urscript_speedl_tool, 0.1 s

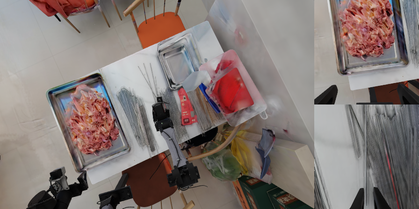R 25 986 7, -4 95 30, 99 0 13, 15. L -381 717 -294, -11 90 43, 96 -1 26, 92. Camera 1031, 0 100 5, 100 0 0

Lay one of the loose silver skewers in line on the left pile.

speedl(in_tool([-0.003, -0.005, 0.011, 0.00, 0.00, 0.00]), a=5) # right
rq_move(210) # right
speedl(in_tool([0.000, 0.000, 0.000, 0.00, 0.00, 0.00]), a=5) # left
rq_move(0) # left
